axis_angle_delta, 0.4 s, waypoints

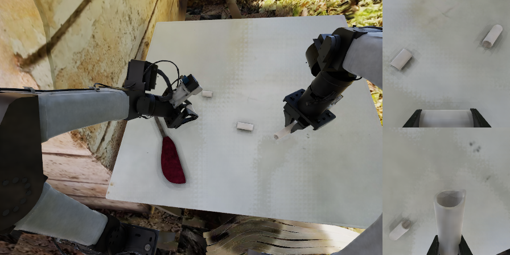R 347 -187 77, -10 11 -99, -77 -64 0, 18. L 375 98 66, 40 -62 -67, -84 -54 0, 49. Camera 59 -5 550, 46 17 -87, 18 -98 -9

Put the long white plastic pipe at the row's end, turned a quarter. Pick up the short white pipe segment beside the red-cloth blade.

right position: 5.9 0.3 0.7; rotation: -0.01 -0.02 -1.00 24.1; gripper: 0.0
left position: 0.2 -2.9 1.3; rotation: -0.83 -0.44 -0.35 21.2; gripper: 0.5
